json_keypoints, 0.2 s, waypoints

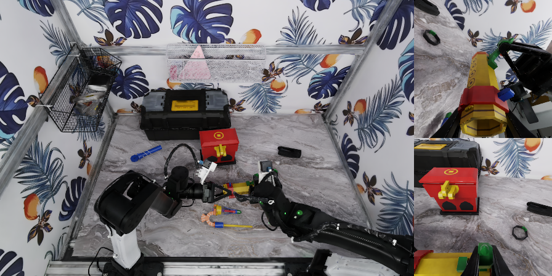R 272 -116 187, 90 12 -43, 13 -99 0, 15. L 246 -9 133, 3 -99 -11, -54 -11 83, 48. Camera -122 54 900, 63 1 -78, 1 -100 0
{"right": {"points": [164.4, -130.3, 238.5, 269.7, -98.6, 187.3, 274.3, -133.1, 187.2]}, "left": {"points": [241.9, 109.7, 147.0, 227.4, -13.3, 161.8, 264.4, -5.6, 104.9]}}

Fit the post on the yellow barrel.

{"right": {"points": [165.1, -134.9, 237.0, 270.8, -107.8, 186.0, 273.2, -127.6, 184.4]}, "left": {"points": [241.7, 109.8, 148.2, 229.8, -12.6, 159.2, 261.8, -6.2, 111.1]}}
